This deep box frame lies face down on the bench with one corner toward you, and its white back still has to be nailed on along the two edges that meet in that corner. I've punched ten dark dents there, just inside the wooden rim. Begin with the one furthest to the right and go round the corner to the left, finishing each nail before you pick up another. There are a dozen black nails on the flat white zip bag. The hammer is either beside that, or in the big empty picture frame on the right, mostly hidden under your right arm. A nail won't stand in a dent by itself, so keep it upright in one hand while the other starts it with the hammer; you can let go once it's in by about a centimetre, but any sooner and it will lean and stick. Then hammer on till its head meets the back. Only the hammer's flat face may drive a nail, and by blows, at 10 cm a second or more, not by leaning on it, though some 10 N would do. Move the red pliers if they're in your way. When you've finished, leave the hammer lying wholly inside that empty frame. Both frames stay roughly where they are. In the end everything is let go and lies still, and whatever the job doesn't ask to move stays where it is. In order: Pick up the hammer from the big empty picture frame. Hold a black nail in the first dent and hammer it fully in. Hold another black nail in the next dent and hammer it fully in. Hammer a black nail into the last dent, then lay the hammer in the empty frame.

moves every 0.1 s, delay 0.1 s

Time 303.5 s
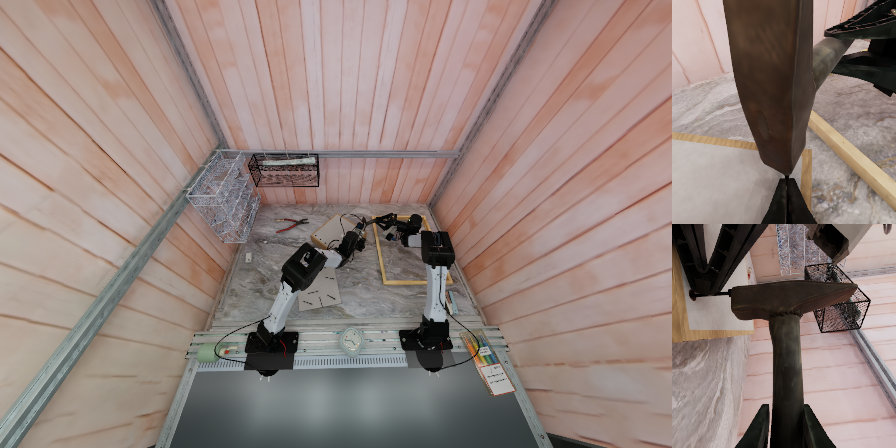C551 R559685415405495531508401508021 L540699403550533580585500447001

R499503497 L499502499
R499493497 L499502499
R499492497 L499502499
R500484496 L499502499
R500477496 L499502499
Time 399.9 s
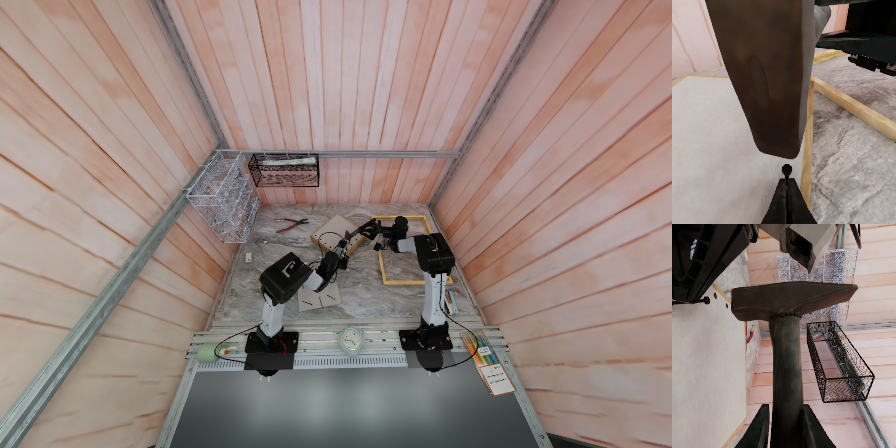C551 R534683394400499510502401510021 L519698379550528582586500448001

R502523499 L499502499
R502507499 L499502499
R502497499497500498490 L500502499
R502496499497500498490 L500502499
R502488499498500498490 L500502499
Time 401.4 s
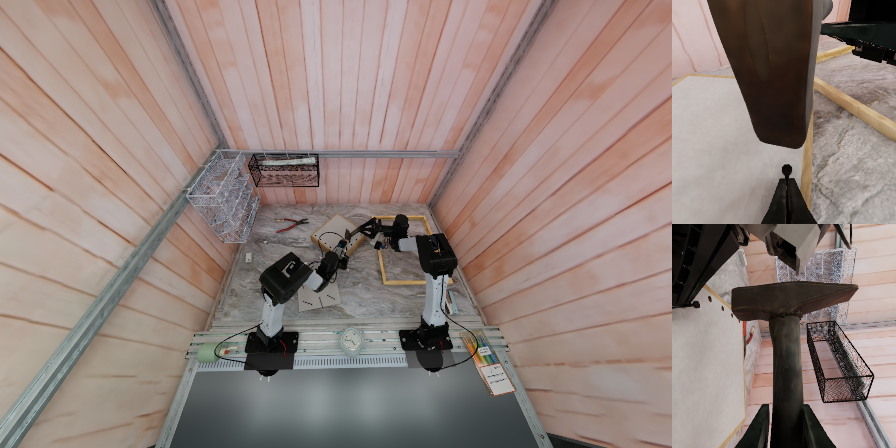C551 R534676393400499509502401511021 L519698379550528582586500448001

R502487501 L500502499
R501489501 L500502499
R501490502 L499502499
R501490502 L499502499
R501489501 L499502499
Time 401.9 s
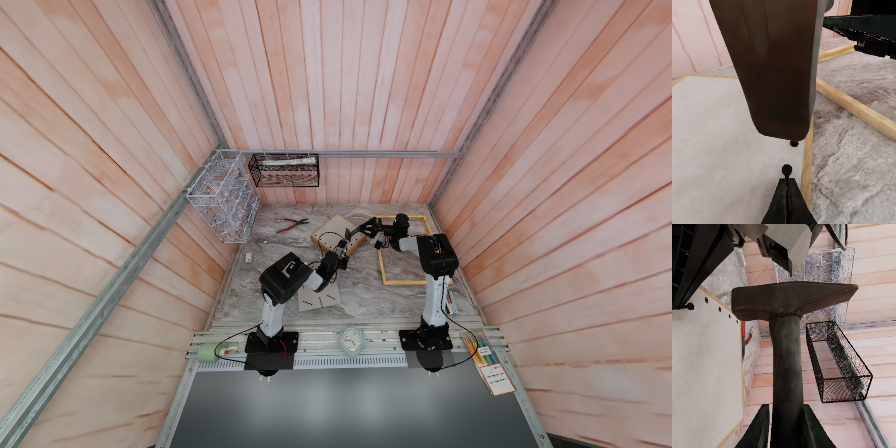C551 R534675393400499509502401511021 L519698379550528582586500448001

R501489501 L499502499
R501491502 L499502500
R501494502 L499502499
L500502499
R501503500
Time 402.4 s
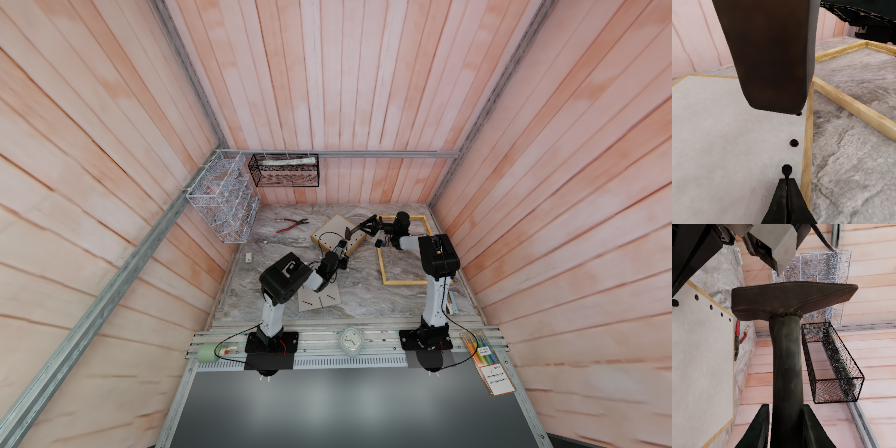C551 R534672393400499509502400508021 L519698379550528582586500448001

R501503500
R500502500
R500502500
R500502500
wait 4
R500502498 L500497500500500500514
R499502497 L500494500500500500512
R499502496 L500491500500500500509
R499502495499501500490 L500489502
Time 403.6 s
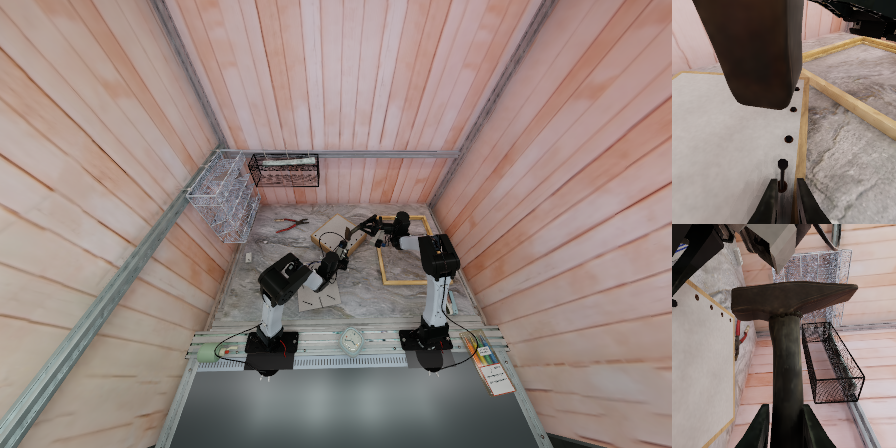C551 R534672393400499509502400508021 L520698377551530581585500447012

R500517495 L497485497502499498500
R500532495 L494480493503499496500
R499543497 L491476489504499495500
R499555499 L491471490506499494500
R499564499497501500490 L493466491507499493500
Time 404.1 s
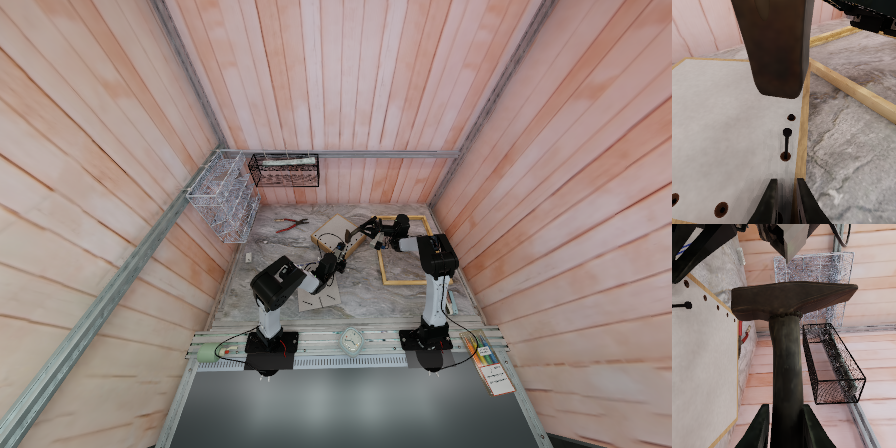C551 R534678393400499509502400506021 L515699372549537579585501447012

R499564498497501500490 L495461493508499491500
R500530497 L497457493504496491500
R500507497 L499453494501494491500
R500497497495500498490 L501450495499492491500
R500483496495500498490 L501447496499490490505
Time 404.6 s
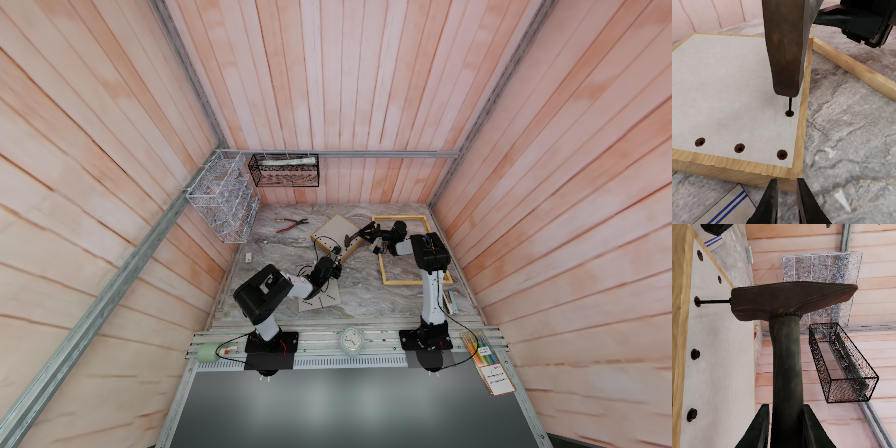C551 R534684393400498510503400506021 L509699363545547576586500450012

R500469496496501499490 L501447498498489489505
R500460496 L503446500499489488500
R500486497 L506446504501489488500
R499519498497500499490 L508448506503490488500
R499546500495500499490 L510449508504491487500
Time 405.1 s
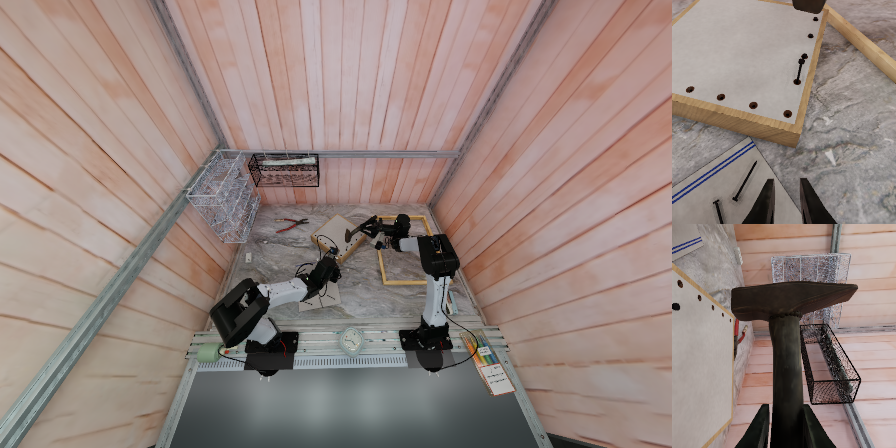C551 R535672392400498510503400505021 L505696356535561571591496458017

R499561500495500499490 L510449509505492487500
R499568500495500499490 L511446510506492486500
R499564498 L513445510507492485500
R500528496 L515445510507492485500
R500508496 L515446510506492485500
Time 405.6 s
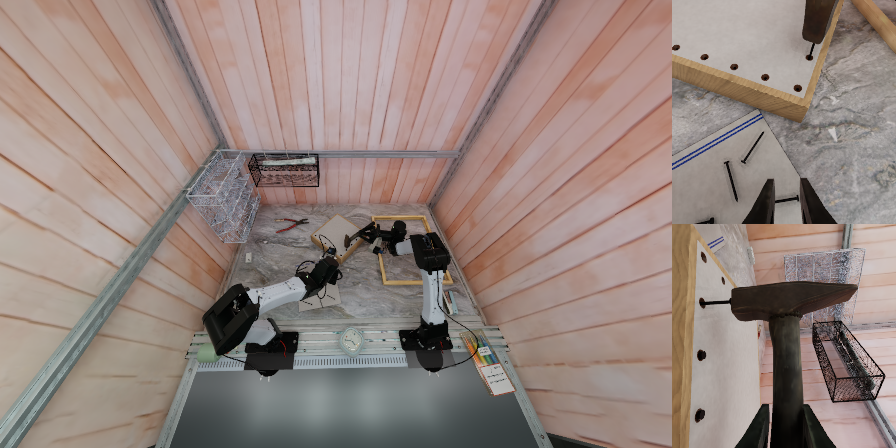C551 R534685393400498509503400507021 L501695352527570566594495466017

R500497496496501499490 L515447511507492485500
R500483496496501499490 L514448511507492486500
R500469496497501499490 L514449510506493486500
R500459497 L515449511506493486500
R500485498 L516450511507493485500
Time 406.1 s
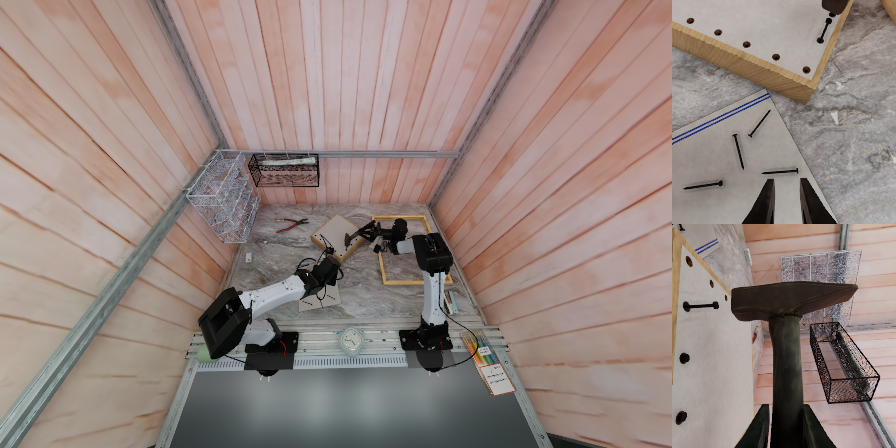C551 R534677392400498509502400507021 L498693347520577560597494474017

R499518499 L517451510507493485500
R499546501496501499490 L517453509506493486500
R499561501495501499490 L517453510506493486500
R499567500496501499490 L517453510506492485500
R499563499 L517456509506493486500
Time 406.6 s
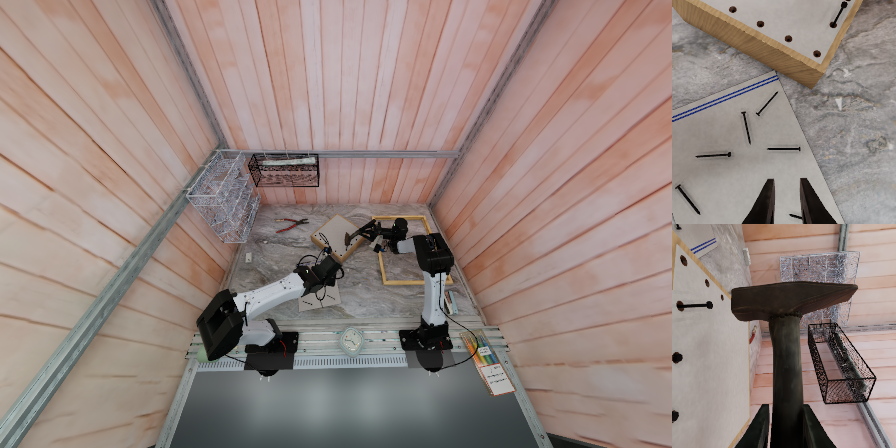C551 R534685393400499509502400509021 L496690343515583554598494482017

R500528498 L517458508506493486500
R500508497 L518459508505493486500
R500498497495501498490 L518460509505493485500
R500484497495501498490 L518461509505493485500
R500470497496501499490 L519465508504493485500
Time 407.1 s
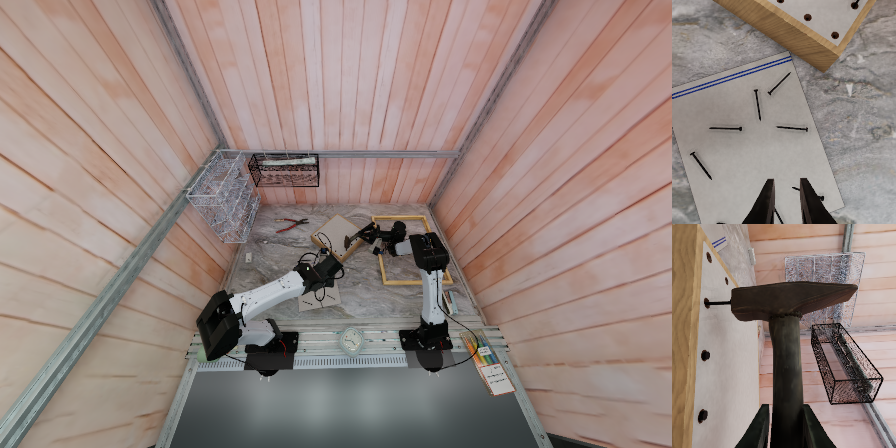C551 R534685393400499509502400508021 L493688338509588547599496490017

R500461497 L520466507504494485500
R500488498 L521468507504494485500
R500519499497501499490 L522470507504494485500
R500546501495501499490 L522471507504494485500
R500560501495501499490 L523473508504494485500
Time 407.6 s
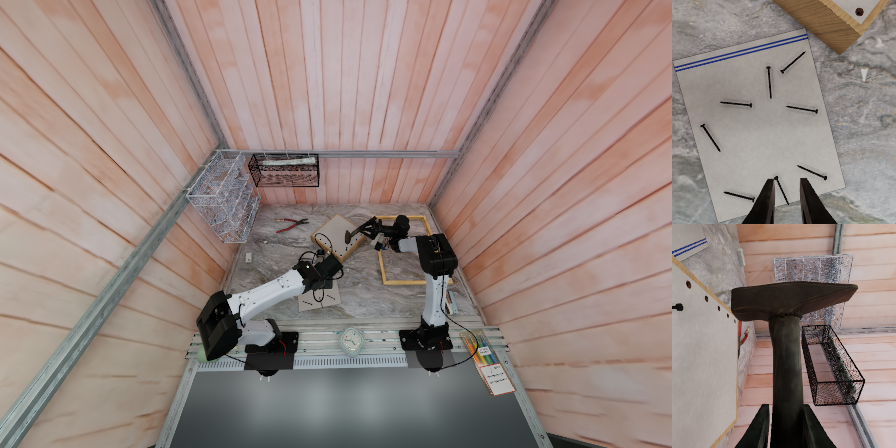C551 R534676392400498509502400505021 L490688334504591540600497497017

R500567500495501499490 L523475509503494485500
R500564499497501500490 L523477510503495486500
R500528498 L524480510502494486500
R500508497 L523482510502494486500
R501498497496502498490 L523484510502494487500
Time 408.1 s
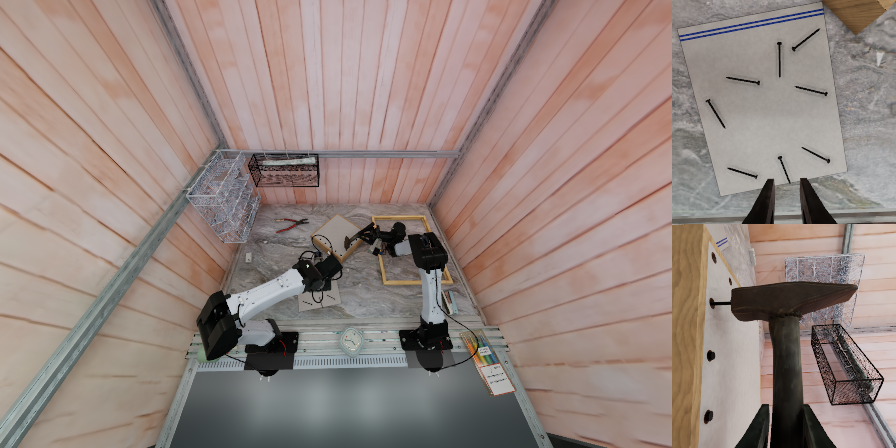C551 R534687393400497508503400506021 L488689329501595531600497504017

R501484497495502498490 L523486511502494487500
R501470498496502499490 L524488512502494487500
R500460499 L525488513502494487500
R500487499 L524489514502493487500
R500519501497502499490 L524490514502493488500
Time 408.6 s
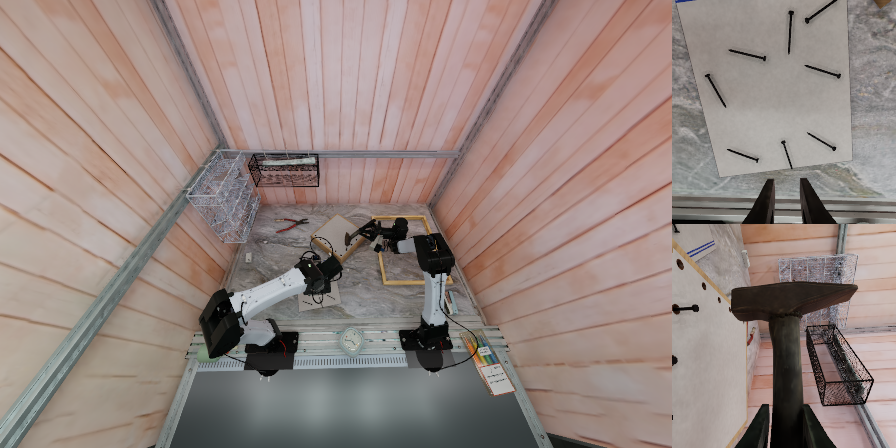C551 R534676392400498508503400505021 L487691325499597522599498510017

R500546502495502499490 L523491514502493488500
R500561502495502499490 L523492514501493488500
R500567501495502499490 L523492514501493488500
R500564500497502499490 L523493514501493488500
R500527500 L523494514501493488500
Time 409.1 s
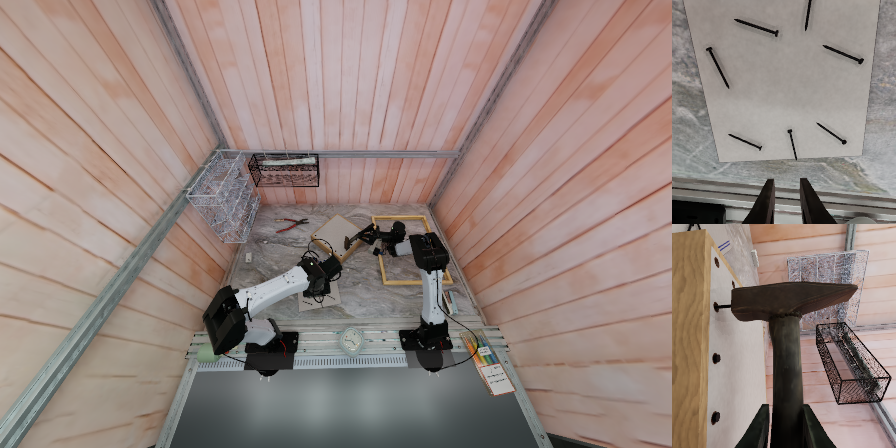C551 R534689392400498509502400508021 L486694322497599512599501517017

R500508499 L522496514501493488500
R501498499496502499490 L522497514501493489500
R501484499496502499490 L521499513501493490500
R501469498496502499490 L520501512500493490500
R501459498498502499490 L519501512500493491500
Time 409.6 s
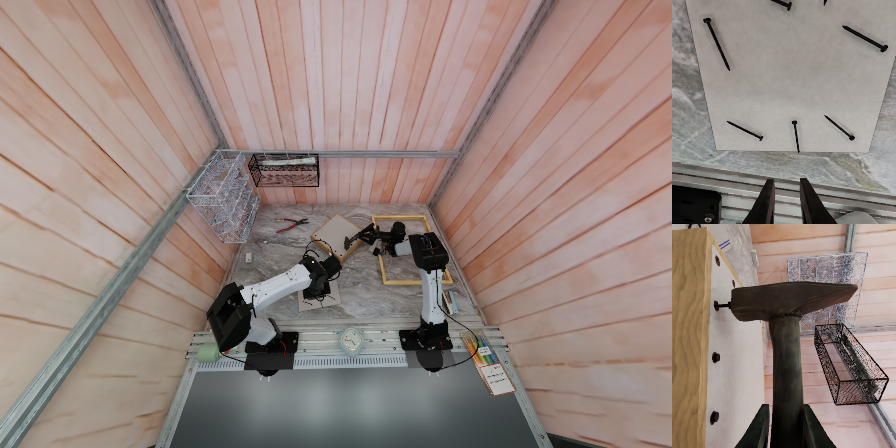C551 R534685392400499508502400508021 L486696320497600503597502524017

R501485499 L518502512500493491500
R500519500497502499490 L519503512500494491500
R500549502495502499490 L518504511499493491500
R500564502494502499490 L518505512499493491500
R500568501495502499490 L518505512499493492500
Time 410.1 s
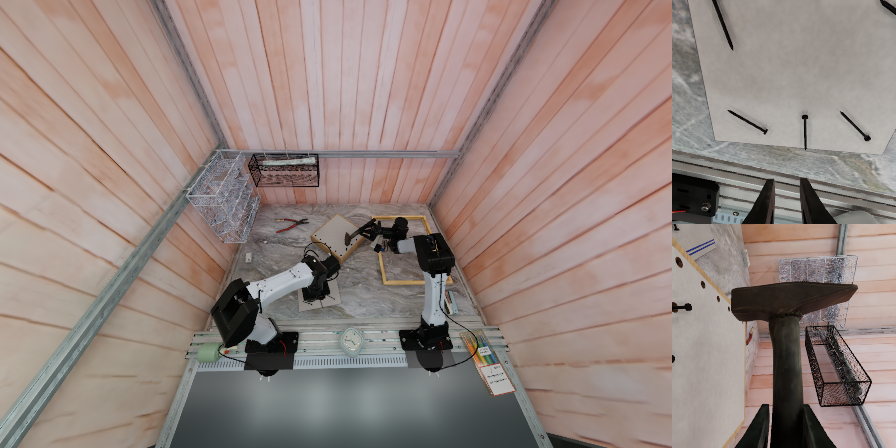C551 R534681392400498508502400506021 L485700317496600494596506529017

R500562500498502500490 L518506512499494492500
R501526499 L519507513501495491500
R501509498 L519507514503496491500
R501499498495502498490 L520507516506496491500
R501498498495502498490 L522504520508497490500
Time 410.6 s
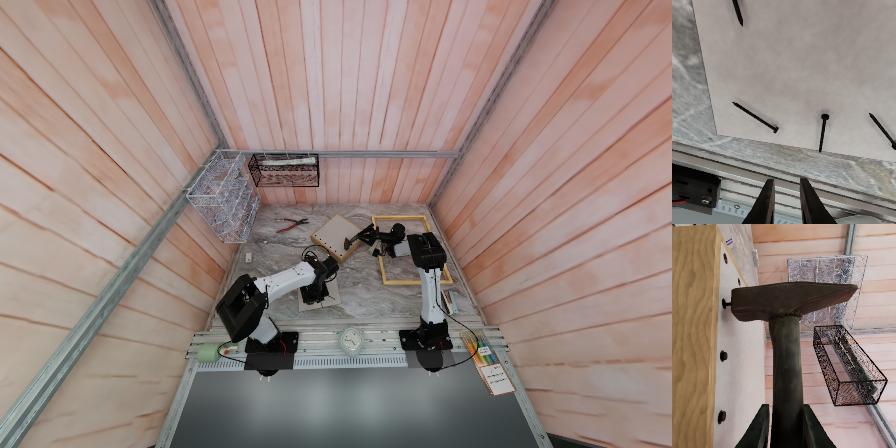C551 R534689392400498508503400506021 L483704314494599484594511533017

R501491498496502499490 L523504522509497490500
R501485499497502499490 L524503522509498490500
R501484499497502500490 L524503522509498490500
R501485499497502500490 L524502522509498490500
R501488499497502500490 L524501522509498490500
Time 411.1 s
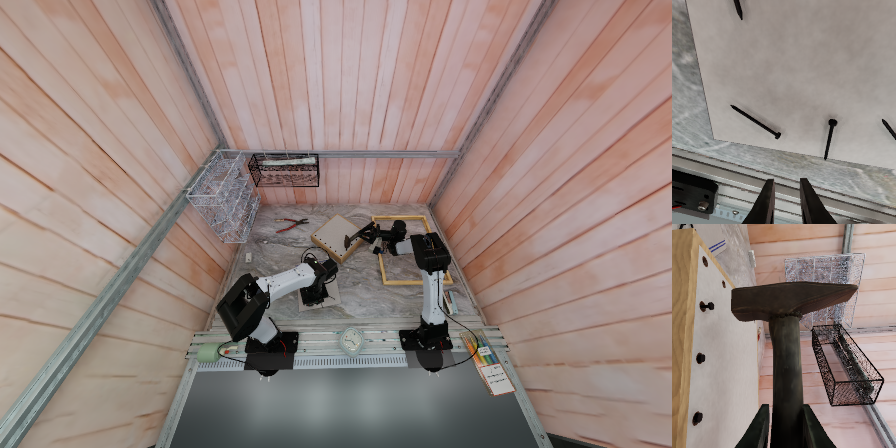C551 R534683392400498508502400506021 L482706314494599484594511534017

R501492499496502499490 L524501522509498490500
R501493499496502499490 L524501522508498490500
R501493499497502500490 L523501522508498490500
R501493499498502500490 L523500522509498490500
R501494499497502500490 L523500522509498490500
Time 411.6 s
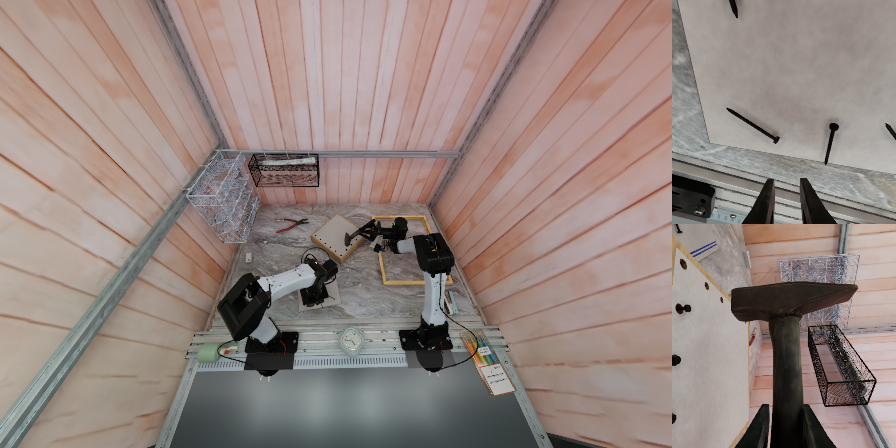C551 R534680392400499508502400507021 L482707313494599484594511534017

R501496500497502500490 L523499522509498490500
R501497500497502500490 L524498523509498490500
R501499500497502500490 L524497523509498490500
R501500500497502500490 L523497523509498491500
R501500500497502500490 L523497523509498491500
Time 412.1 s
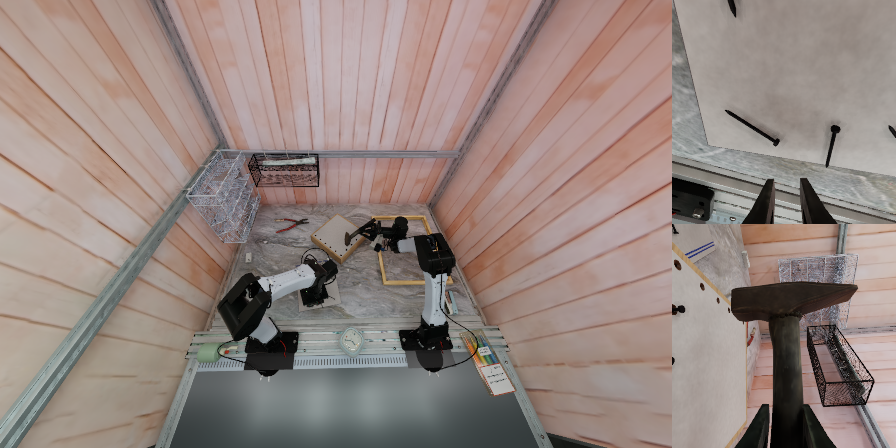C551 R534679392400499508502400507021 L483708314495599485593510534017

R501500500498502500490 L522497521508498491500
L520496519507499492500
L515497515506499494500
L509498510504500496500
L504500505
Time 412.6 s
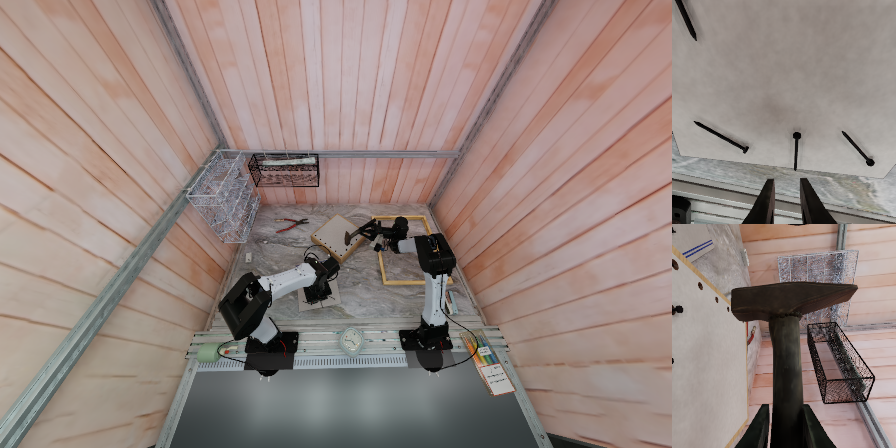C551 R534678392400499510502400509021 L488707318502600491593501536017

L501500502
hold
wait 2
R499515499
R499530499
R499540500
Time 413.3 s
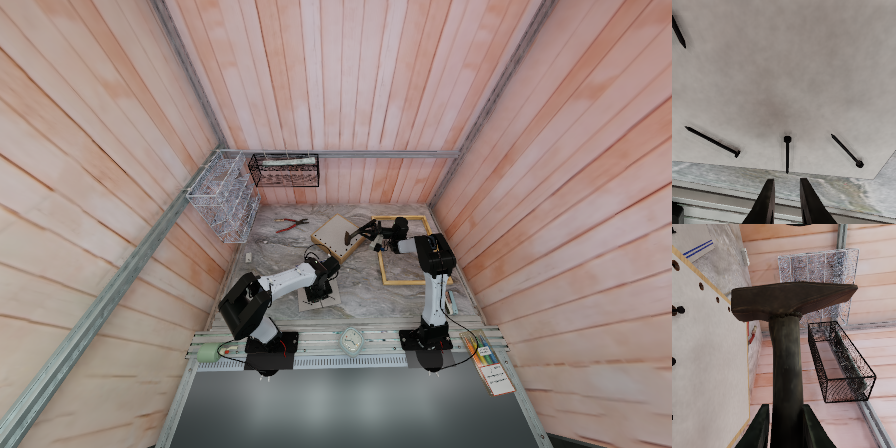C551 R534679392400499510502400509021 L488707319503600492593500536017

R499554501
R499562500
R499562500
R499528500
R499504499
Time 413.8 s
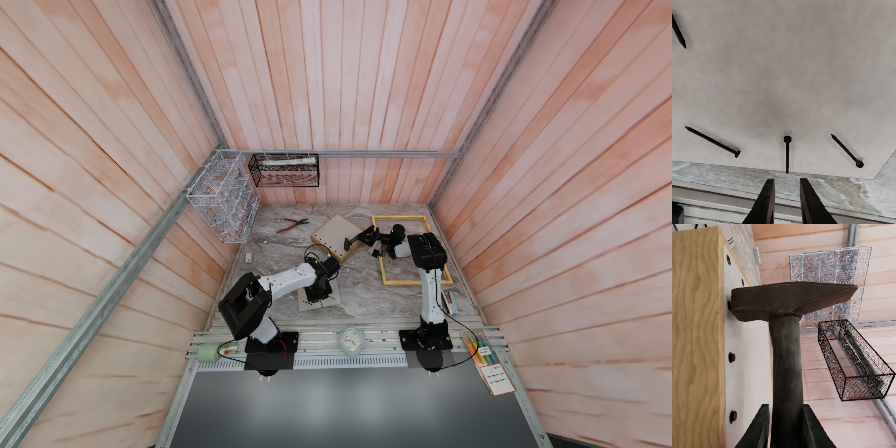C551 R534691392401498510503400509021 L488707319503600492593500536017

R499493499
R500479499
R500465499
R499458500
R499487500
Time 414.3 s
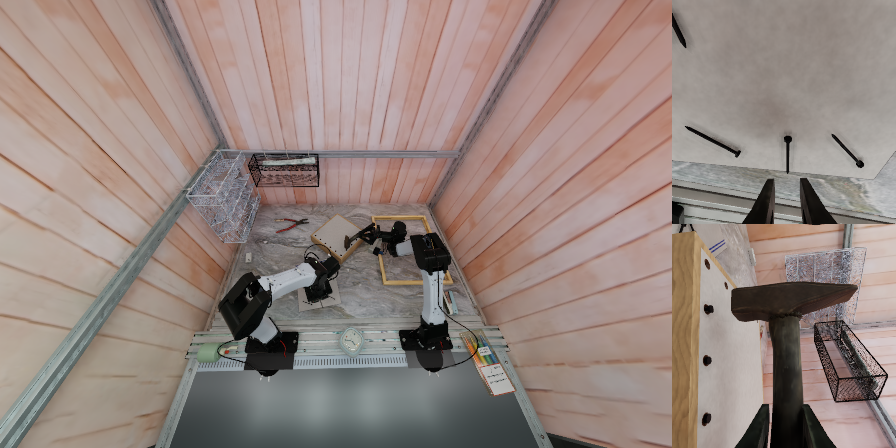C551 R534681392401498510503400509021 L488707319503600492593500536017

R499521501
R499548502
R499562502
R499567501
R499562501
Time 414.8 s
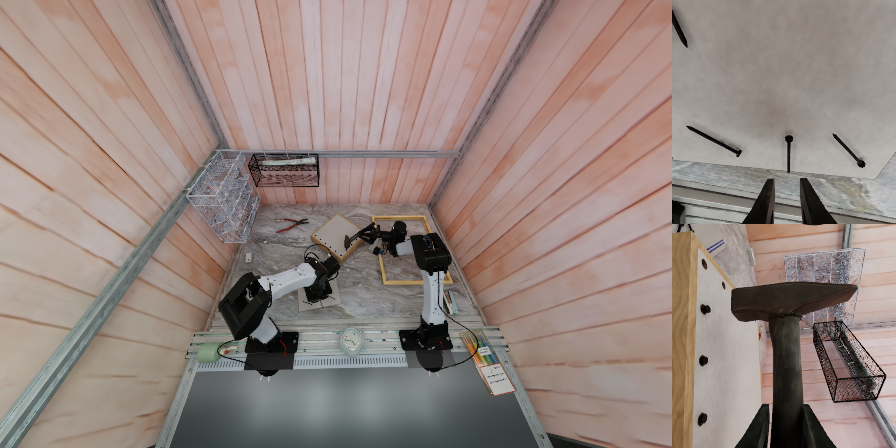C551 R534690392400499510502401512021 L488707319503600491593500536017

R499526501504500500490
R499505499
R500493499
R500479499
R500465499
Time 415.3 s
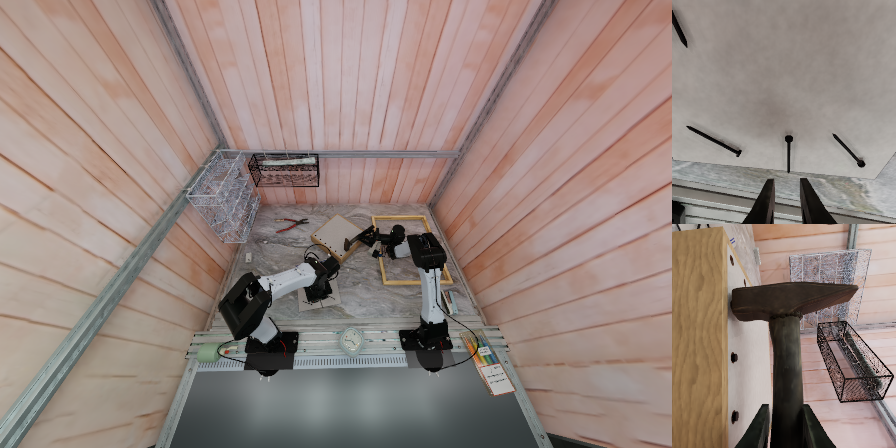C551 R534690392400499510502401510021 L488707319503600491593500536017

R499456500
R499486500
R499520501
R499549503497500498490
R499563503497500498490
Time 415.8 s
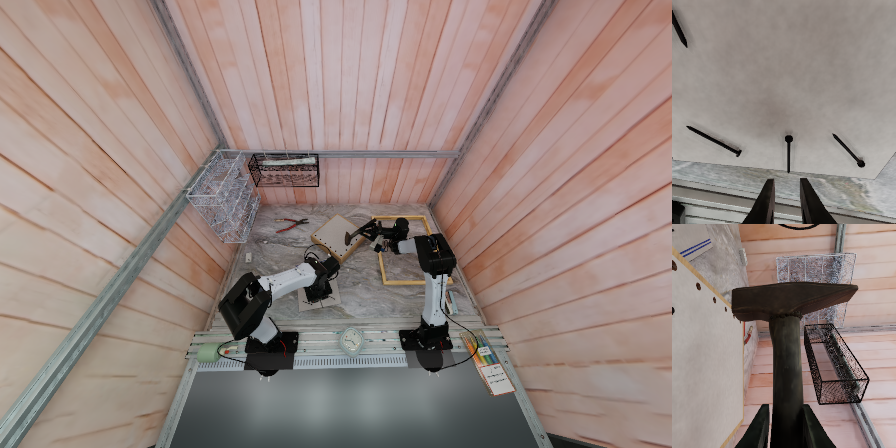C551 R534680391400498510503400507021 L488707319503600491593500536017

R499568502
R499563501
R499527501 L501505499
R499507499 L502510498
R500497499 L502514498
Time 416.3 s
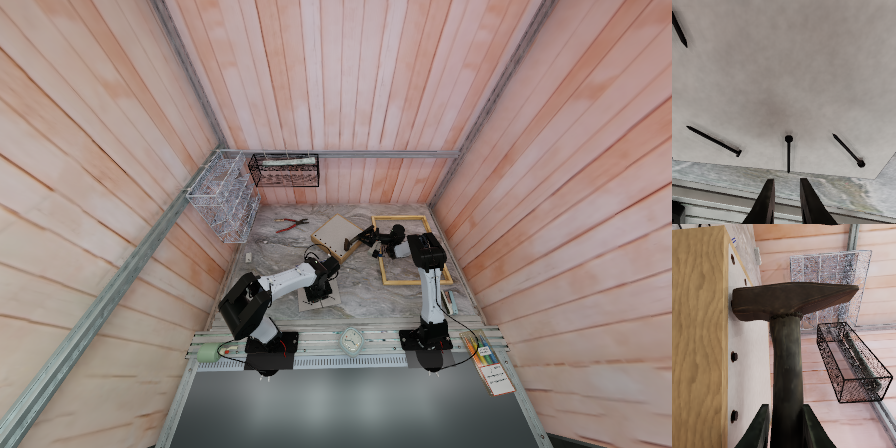C551 R534691392400498509502400508021 L488708319503600491593500536017

R500495499 L502514497
R499487499 L500514497
R499482500 L501513498
R499482500 L500513497
R499484500 L500512497
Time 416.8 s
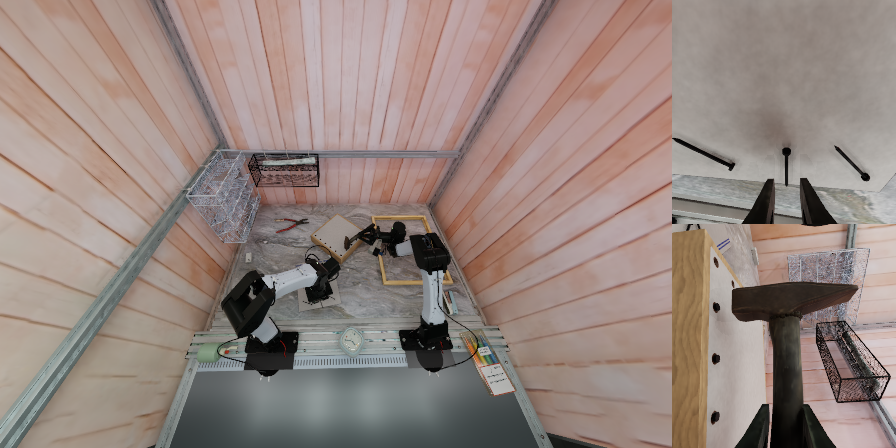C551 R534685392401499510502400509021 L489711319503600492593500536017

R499489500 L500510497
R499493500 L500509497
R499493500 L500509497
R499492500 L499509496
R499491500 L499509496
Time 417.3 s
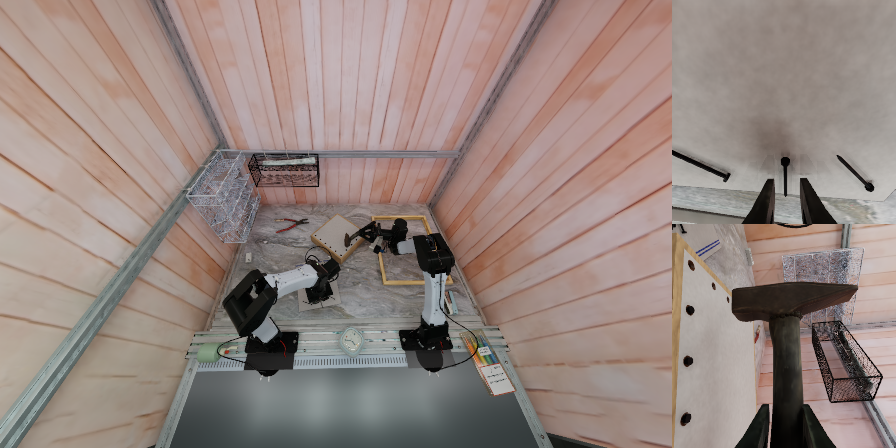C551 R534682392401500510501401510021 L489713320503600492593500536017

R499491500 L499509496
R499494500 L499508496
R499497500 L499507496
L499506496
L499506496
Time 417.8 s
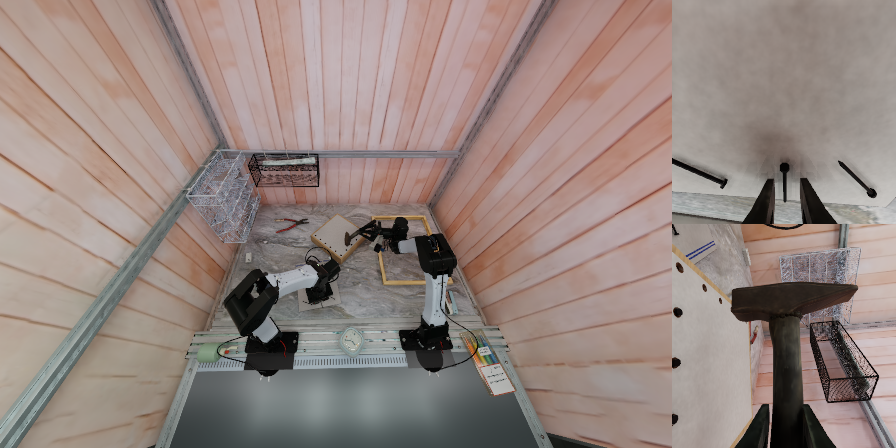C551 R534679392401500510501401511021 L489714320503600492593500536017

L499504496
L500502498
R499498501 L500502498
R499498501 L500502498
R499498501 L500502498
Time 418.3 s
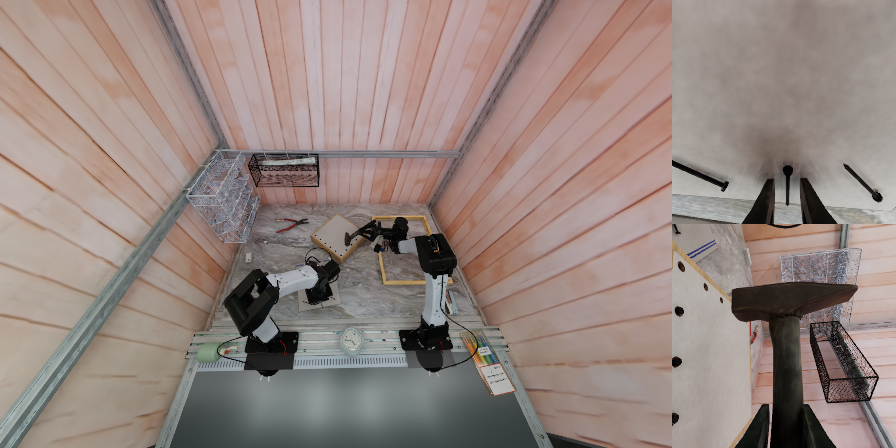C551 R534680392401500510501400510021 L489714319503600492593500536017

R499498501 L500502498
R499498501 L500502498
R499498501 L500502498
L500502498
L500502498
L500502498
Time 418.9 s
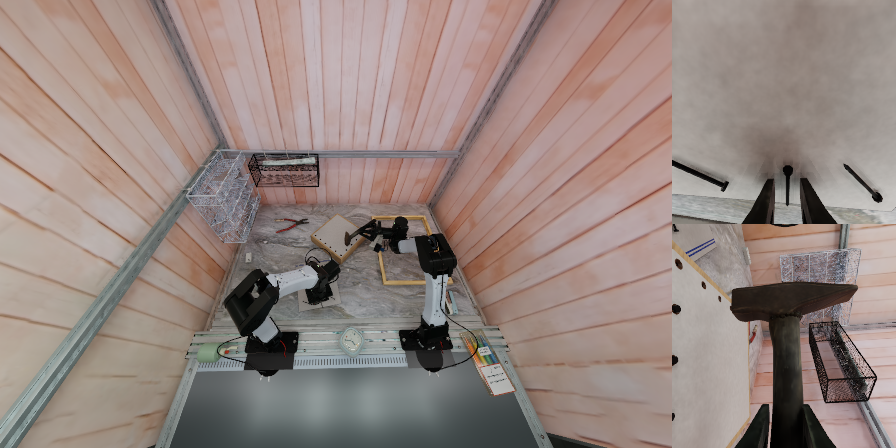C551 R534679392401500510501400509021 L489714319503600492593500536017

L500502498
L500502498
L500502498499500499483
L500502498499500499483
L498503497499500500493
L498502497
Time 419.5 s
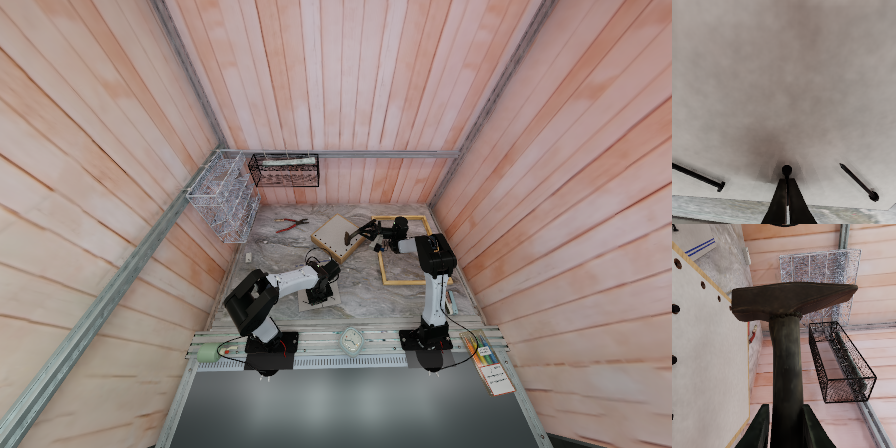C551 R534679392401500510501400509021 L489714319504600493593499536001

L498502497
L498502497
R496493500499498500490 L498491497
R492484500499496500490 L498479497
R489478501499494500490 L498471498507503500499
R489474499498492500490 L500462500515507499499
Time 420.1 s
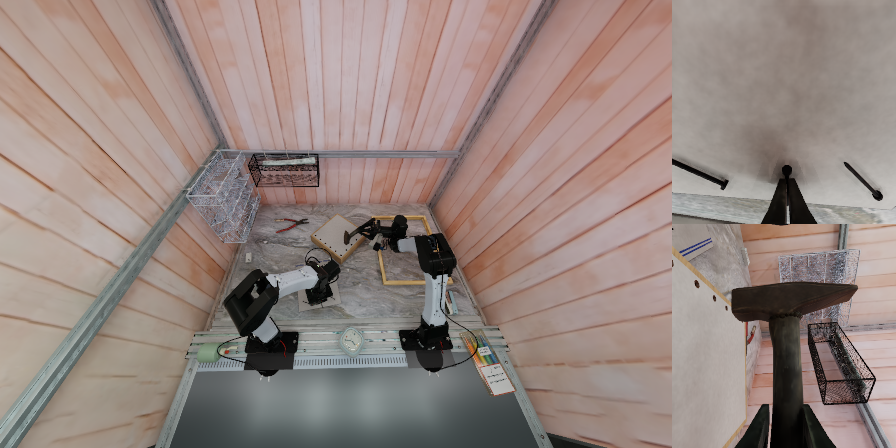C551 R532676393400500508501400508021 L488713318502600491593501536001

R493480497498494500490 L503458506523510497499
R498488496497496499490 L501460511526510498499
R500495495497497499490 L498467516526508500499
R501497496497498499490 L498470520527508501499
R501496497 L500472525528509500499
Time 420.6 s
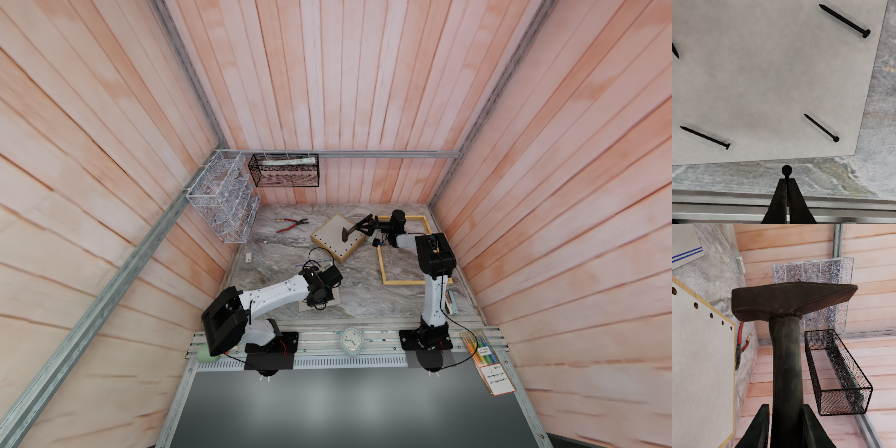C551 R530673393400500504500401511021 L491701318508598517597489521001

R501495497 L503471528530510499499
R501494497 L507470531531511498499
R501495498 L510469533532511497499
R501497499 L511468535532511496499
L512467537533511496499
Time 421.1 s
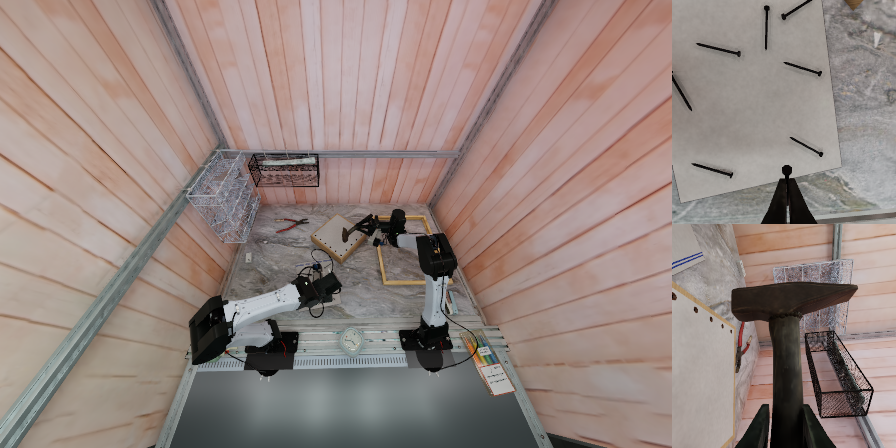C551 R530671393400500503500401511021 L492696324512591541599485505001

L514465537534512495499
L516463537534512495499
L518460537535512494499
L519458537535512493499
L519456538536511493499
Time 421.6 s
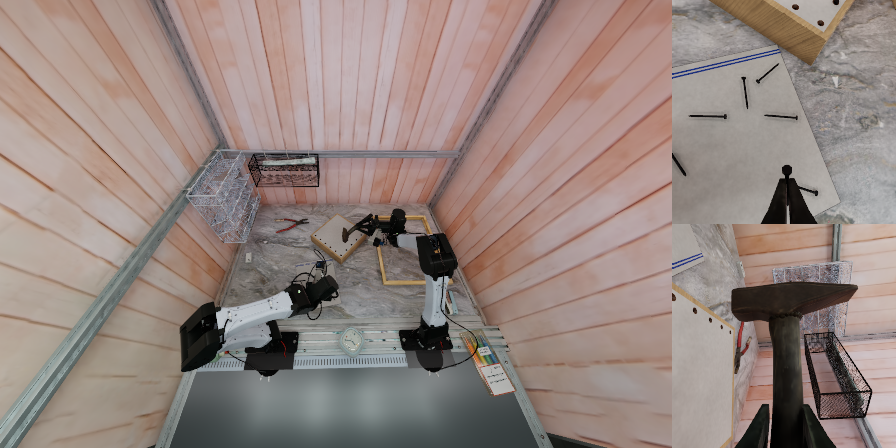C551 R530671393400500502500401510021 L494693332522575563598485484001

L519454538536511492499
L518451540537510491499
L518448540537510490499
L520446539537511490499
L522447537537512489499
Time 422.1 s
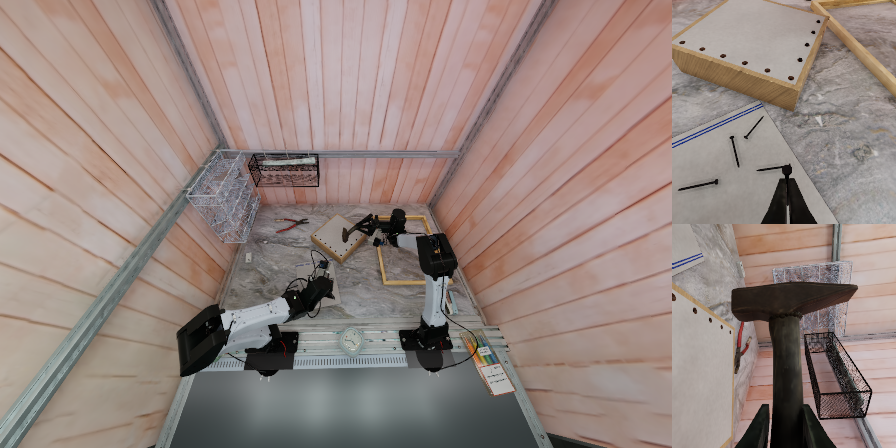C551 R530671393400500502500401510021 L498690342536550579593492463001

L523448535537514489499
L522446533538514489499
L523441533533511488499
L523437532527508488499
L522437532522505487499
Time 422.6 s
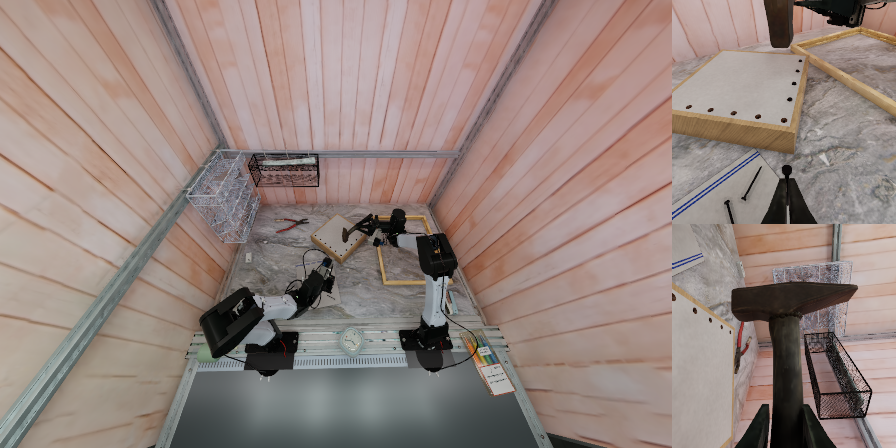C551 R530671393400500502500401510021 L503690352547532582587501450001

L521439534518503488499
L519447534515501490499
L516454532513501492499
L515458532512501493499
L514460533512500493499
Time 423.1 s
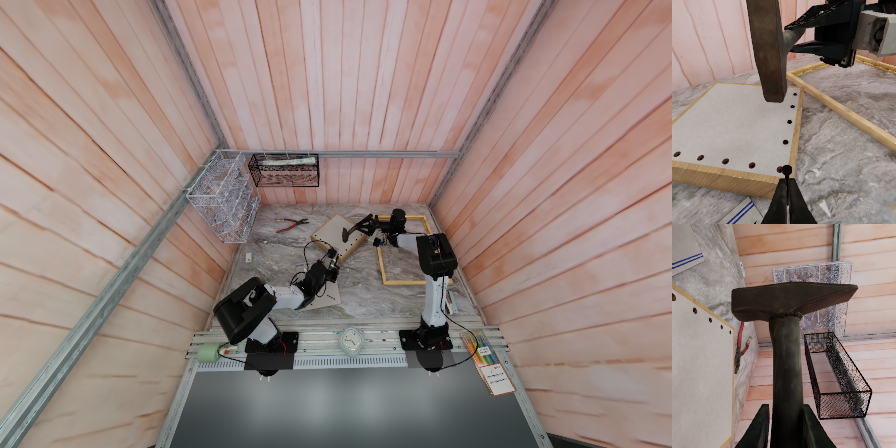C551 R530671393400500502500401510021 L509684362550525583585500448001

L513466530512500493499
L512472527511500493499
L508474520511500493499
L505472516512500493499
L504469514513500492499
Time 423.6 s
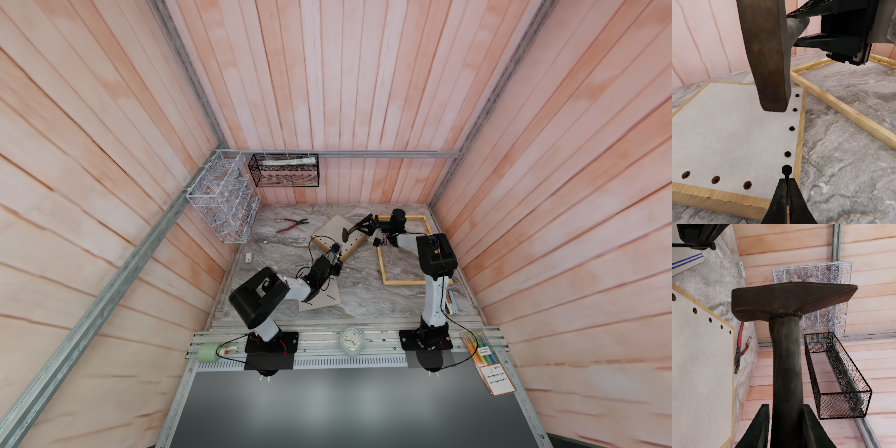C551 R530671393400500502500401510021 L511688367550527582585500448001

L503471513513500492499
L503476512513499492499
L502478511512499493499
L501478510512499493499
L500473510512499493499
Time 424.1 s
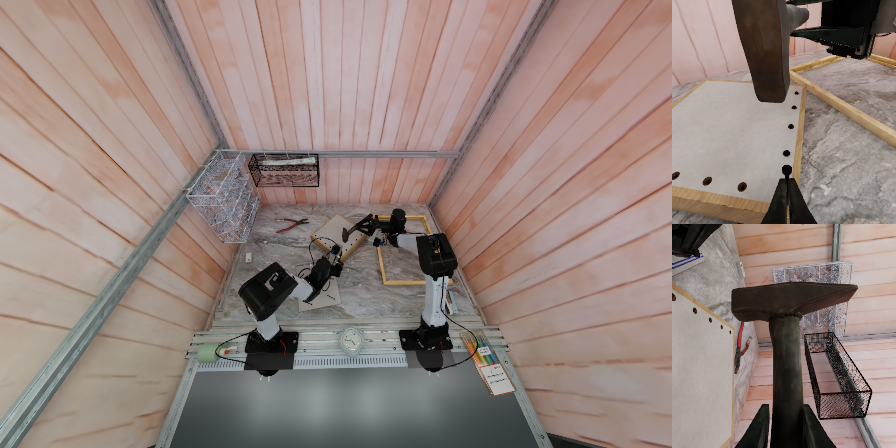C551 R530671393400500502500401510021 L512692368551525582585500447001

L501472510512499493499
L501473510511499493499
L500477510511499494499
L500479509510499494499
L500477509510499494499
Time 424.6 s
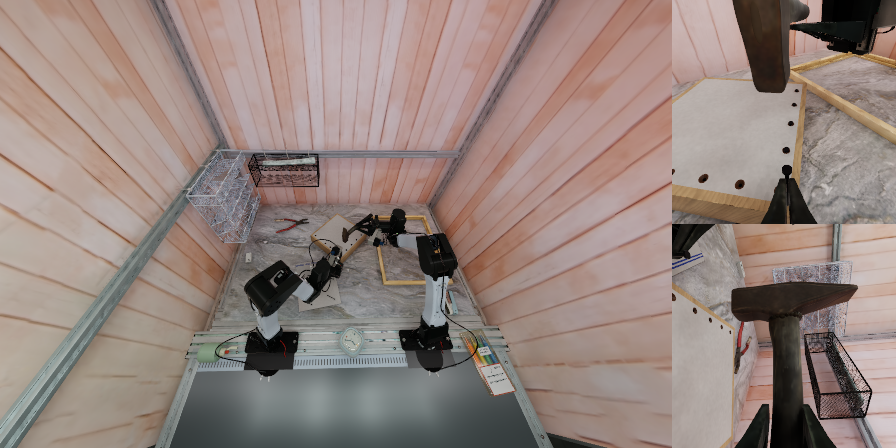C551 R530671393400500502500401510021 L512694368551524583585500447001

L500472510511499494499
L500471510510499494499
L500471510510499494499
L500472509510499495499
L500472509510499495499
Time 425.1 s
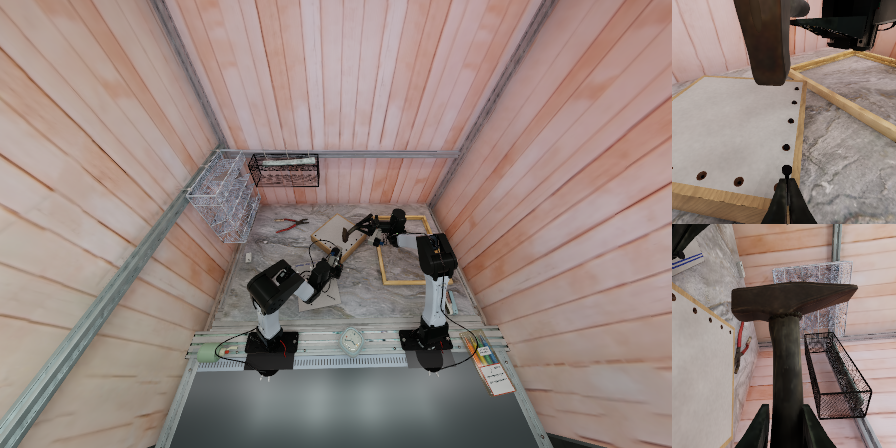C551 R530671393400500502500401510021 L512694368551522583585500447001

L501474509509499495499
L502477507507500495499
L503482505506500496499
L503487503504500497499
L502492501
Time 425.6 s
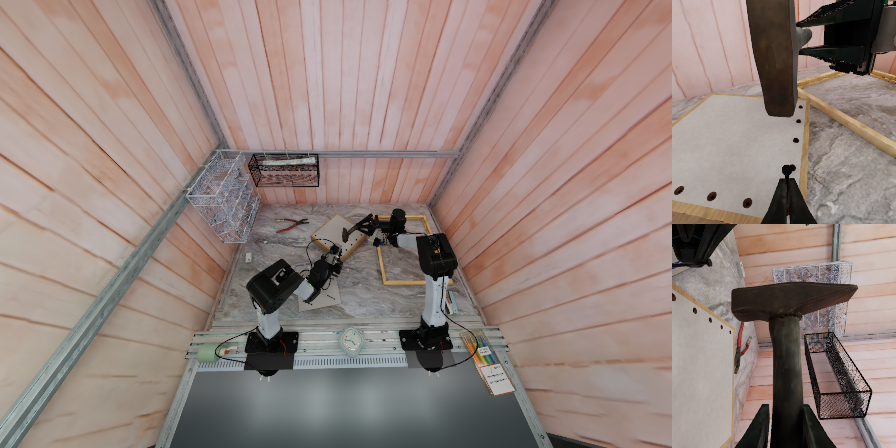C551 R530671393400500502500401510021 L512688370551514585585500448001

L501497500
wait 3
R497500495 L499506500
R495499491 L499512501
R496499491501500501490 L498512501
R494498487 L499518500
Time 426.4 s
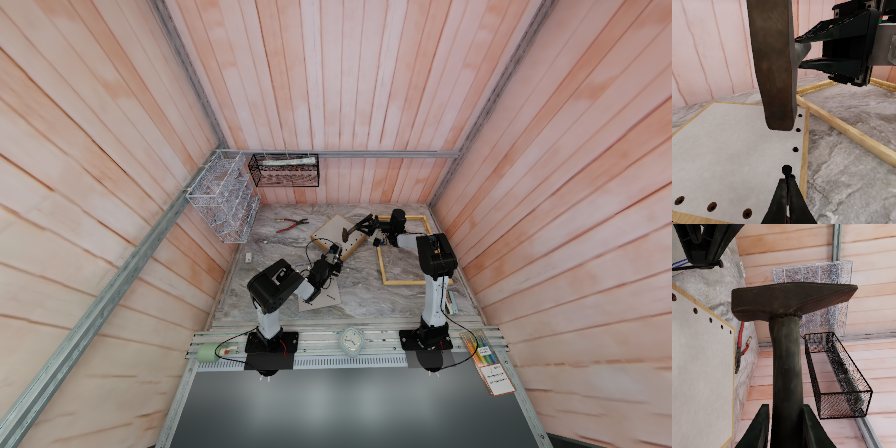C551 R530672392400500503500401511021 L513687371552512585585500448001

R493494486 L498517500
R492493486 L498517500
R493490486 L498517499
R494487487503501501490 L498516499
R495486487504501501490 L497517499
